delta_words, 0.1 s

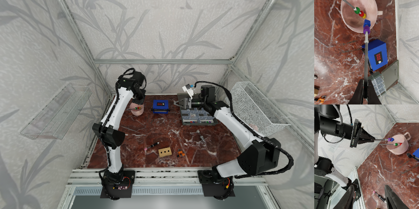R 115 480 403, -96 23 18, 29 72 63, 43. L -107 532 474, 13 91 40, 28 -42 86, 6. Camera 798, -1 77 63, 100 1 0

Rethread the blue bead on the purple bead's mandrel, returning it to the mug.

R right 0 tipaway 1 open 1 L left 7 down 4 near 3 tipnear 1 ccw 1 tipleft 1 close 6
